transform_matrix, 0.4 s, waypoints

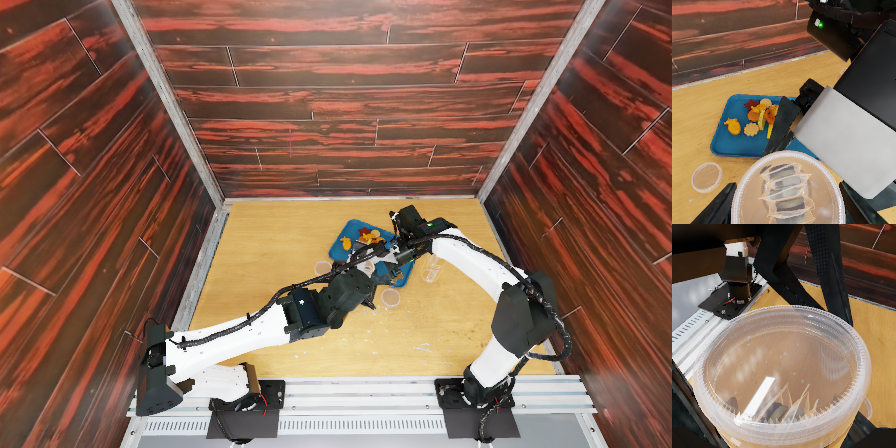R 251 -16 226, -29 87 -40, 92 36 12, 65. L 237 -4 278, 81 -41 -43, -44 -90 3, 66. Camera -112 56 881, 64 1 -77, -1 -100 -1
right matrix: -0.254 0.923 -0.289 0.251 0.338 0.365 0.867 -0.016 0.906 0.123 -0.405 0.226; gripper: 0.065
left matrix: 0.399 -0.438 0.805 0.237 -0.163 -0.898 -0.408 -0.004 0.902 0.031 -0.430 0.278; gripper: 0.066

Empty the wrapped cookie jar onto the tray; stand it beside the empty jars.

right matrix: -0.275 0.919 -0.284 0.251 0.337 0.369 0.866 -0.014 0.901 0.142 -0.410 0.225; gripper: 0.050
left matrix: 0.413 -0.398 0.819 0.230 -0.146 -0.917 -0.372 -0.007 0.899 0.034 -0.437 0.290; gripper: 0.026
